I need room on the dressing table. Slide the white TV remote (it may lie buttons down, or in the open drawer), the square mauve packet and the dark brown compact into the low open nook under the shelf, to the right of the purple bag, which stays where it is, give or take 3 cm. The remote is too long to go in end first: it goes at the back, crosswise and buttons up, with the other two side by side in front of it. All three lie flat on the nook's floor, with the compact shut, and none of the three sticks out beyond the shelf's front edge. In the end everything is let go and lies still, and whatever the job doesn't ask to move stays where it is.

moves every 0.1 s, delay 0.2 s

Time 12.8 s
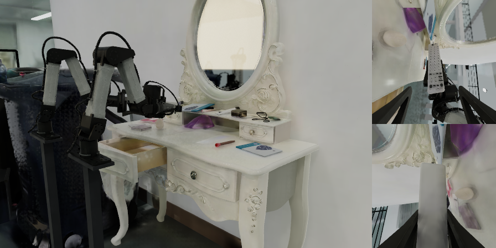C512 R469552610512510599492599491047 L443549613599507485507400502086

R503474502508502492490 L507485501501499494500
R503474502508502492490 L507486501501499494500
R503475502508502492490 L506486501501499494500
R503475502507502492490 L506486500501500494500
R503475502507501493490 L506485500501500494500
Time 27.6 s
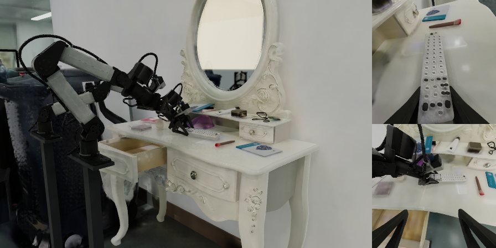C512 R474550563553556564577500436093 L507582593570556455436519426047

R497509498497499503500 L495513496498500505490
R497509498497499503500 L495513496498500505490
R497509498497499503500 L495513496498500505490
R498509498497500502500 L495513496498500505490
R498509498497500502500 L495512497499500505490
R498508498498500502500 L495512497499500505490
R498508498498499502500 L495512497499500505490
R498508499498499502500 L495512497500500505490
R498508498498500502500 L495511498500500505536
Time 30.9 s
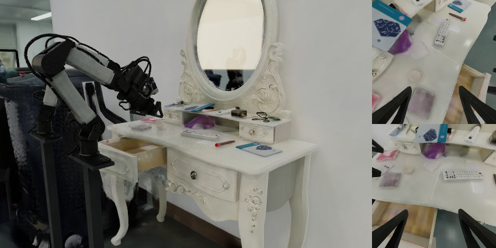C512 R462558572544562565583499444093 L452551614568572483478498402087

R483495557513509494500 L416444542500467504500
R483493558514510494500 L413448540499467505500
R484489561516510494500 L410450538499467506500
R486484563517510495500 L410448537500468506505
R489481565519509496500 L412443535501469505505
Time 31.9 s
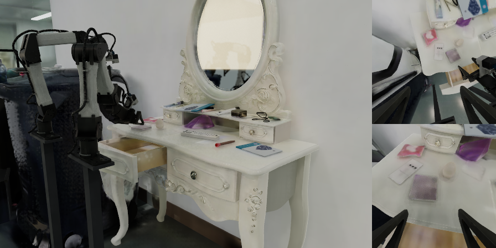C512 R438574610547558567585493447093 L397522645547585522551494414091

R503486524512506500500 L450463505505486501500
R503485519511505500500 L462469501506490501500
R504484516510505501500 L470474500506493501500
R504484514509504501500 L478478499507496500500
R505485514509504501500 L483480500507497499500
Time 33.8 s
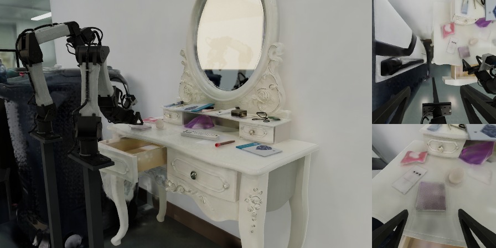C512 R436575617549553569583496444093 L379514650537589527568494427091

R503492508505503501500 L494489497505500498500
R503492508505503501500 L496493498503500499500
R503492508505502500500 L497495499
R503492508505502500500 L498495499
R503492508505502500500 L498494499
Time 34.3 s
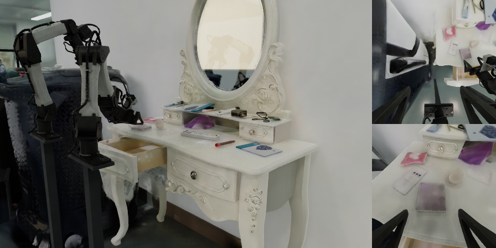C512 R436574617549553569582497444093 L377511650537587532569497427091

R503492507504502500500 L498494499
R503493507504502500500 L498495499
R503493507504502500500 L498496499
R503493507504502500500 L498496499
R504497510504503500500 L498496499
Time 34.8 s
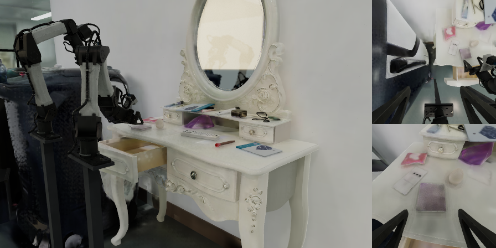C512 R436574617550552569582497443093 L377511650537587532569497427091

R505501512504503500500 L498496499
R505509514504503500500 L499496499
R506515515504503501500 L499496499
R505516512503503501500 L499496499
R505514508502502501500 L499496499
R503511505502502501500 L499496499
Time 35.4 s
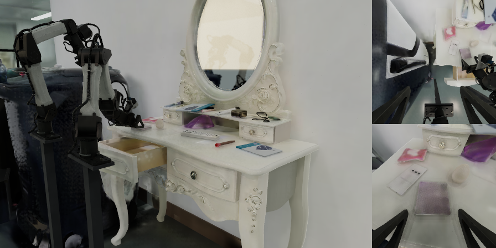C512 R437580620550553568582496443093 L377511650537587532569497427091

R503513503 L499496499
R502518500499501501500 L499496499
R503523496496501501500 L499497500
R502527492493501501500
R501531490491500501500
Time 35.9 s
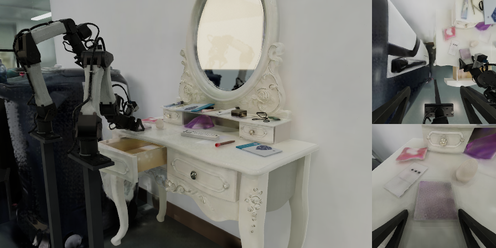C512 R437583623551550570581499442093 L377510650538587533569498427091

R500533487490500501500
R500535486489499501500
R498536485488499502500
R498537483487498502500
R497537483486498503500
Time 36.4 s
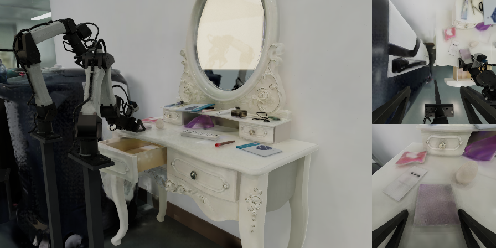C512 R438583624553547571580500440093 L376510650538587533569498427091

R497537483486498503500
R496537482485498503500
R497537482485498503500
R497537482485498503471
R497537482485498503471
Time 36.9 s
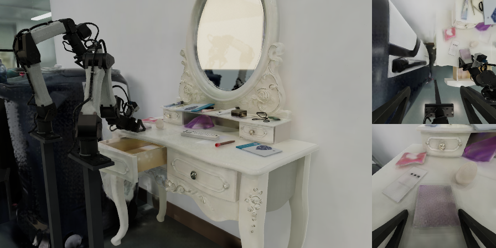C512 R438583624553546571580500440093 L376510650538587533569498427091

R496537482485498503485
R497537482485498503492
R497537482485498503492
R497537482485498503492
R496533482486498503490
R496528481486498503490
R495515479487498503490
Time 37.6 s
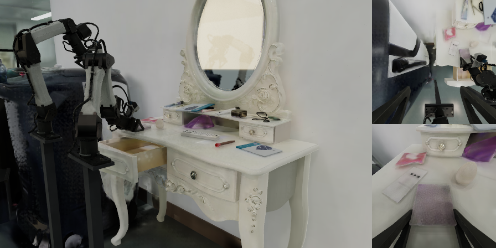C512 R438583624553546571580500440072 L376510650538587533569498427091

R495501478488498503490
R494487477490498503490
R493475479493499502490
R493464484498499502490
R493460487500499502490
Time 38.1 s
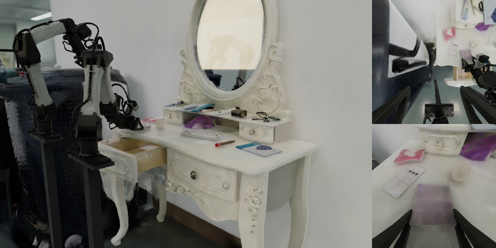C512 R438581621553550568580497440072 L376510650538587533569498427091

R503467480499501502490
R512476473498502502490
R528490462497503502490
R541501453496504502490
R549507450496504501490
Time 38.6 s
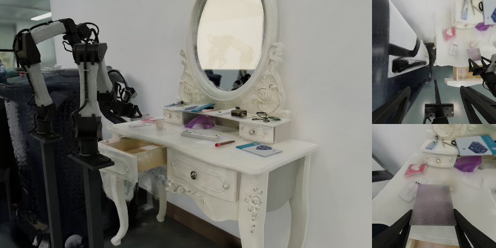C512 R438565617553547571580500440072 L376510650538587533569498427091

R547505452497502501490
R544501457499500500490
R543495461502498500490
R542493464504497499490
R541492466504496498490
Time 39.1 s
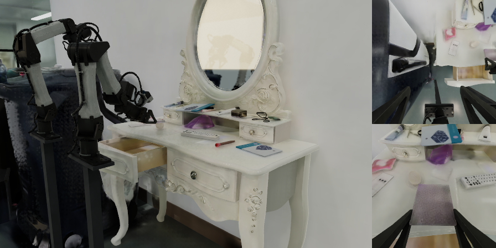C512 R460569594561553559571498429072 L376510650538587533569498427091

R538493468504495498490
R536494470505495497490
R532497472505494497490
R529501475505493497490
R525506478504492497490
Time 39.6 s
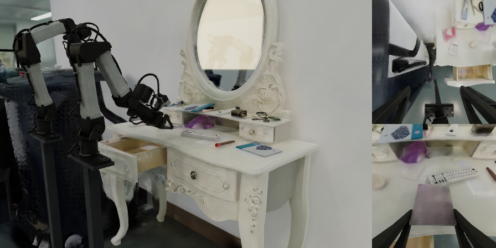C512 R481571575565554554564499423072 L376510650538587533569498427091

R520510480503491498490
R516507485503491497490
R514504488503491496490
R511500493503492496490
R510498495503493495490
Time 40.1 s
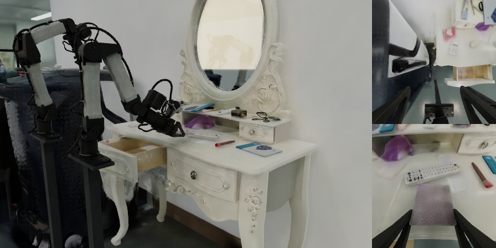C512 R492576562565554553563501422072 L376510650538587533569498427091

R507494500504493495490
R506492502504493495490
R504491504504494495490
R503490506503494496490
R503491506503495496490
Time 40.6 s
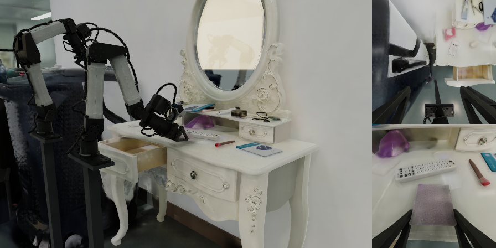C512 R495579558564554555564501423072 L376510650538587533569498427091

R502491506503495496490
R503491505503496497490
R503491505503496497490
R503491505503496497490
R502491505503496497490
R503491505503496497490
R503491505503496497490
R502491505503496497490
R502491505503496497490
R503492505503496497490
R503491505503496497490
R503491505503496497490
R502491505503496497490
R503491505503496497490
R503491505503496497490
R502491505502496497490
R503491505503496497490
R503491505503496497490
R503491505503496497490
R503491505502496497490
R503491505503496497490
R503492504502496497490
R503492503502497497490
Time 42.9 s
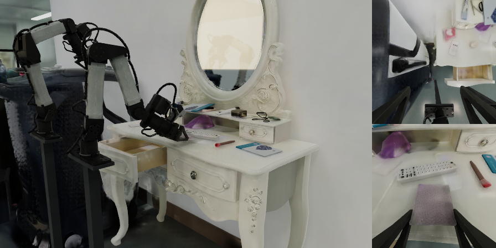C512 R495579559564553556566501425072 L376510650538587533569498427091

R503493503502497497490
R503493503502497497490
R503493503502498497490
R502496504502498497490
R502499504501498498490
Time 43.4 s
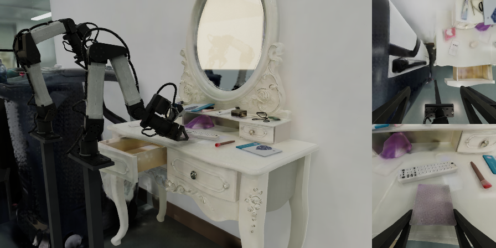C512 R495578559563553557566501425072 L376510650538587533569498427091

R499508505501498500490
R498515506500498501490
R497520506500498501490
R496522506500499501490
R494526507499499503490
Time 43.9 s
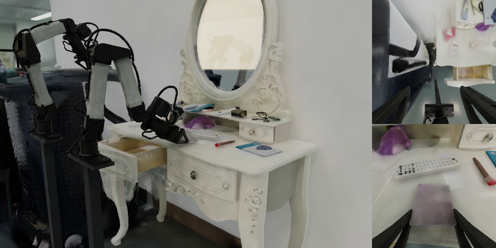C512 R496582559563553557566501425072 L376510650538586533569498427091

R491533506497500507490
R498532510496500509490
R504531513495500510490
R510531515494501511490
R512531515493502512490
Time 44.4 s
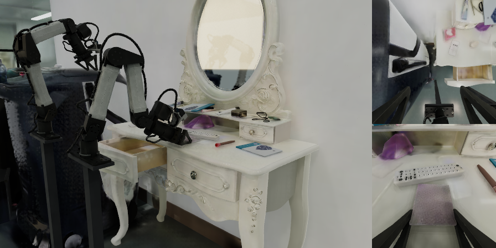C512 R500583565565546561569500427072 L376510650538586533569498427091

R514532514492503513490
R514532513492503513490
R514533513492503513490
R514533513492503513490
R514533513492503513490
